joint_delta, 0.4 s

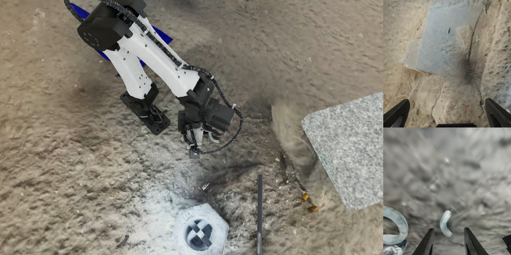R joints 111 80 37 -49 0 65, -67 -227 20, 1 -4 -100, 72 -69 3, 36. L joints 12 78 98 -83 7 12, 280 439 308, 46 -2 -89, -2 -100 1, 94. Camera 151 -13 772, -27 -28 -92, -72 69 0

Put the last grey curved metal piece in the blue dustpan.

R495509486535501513501
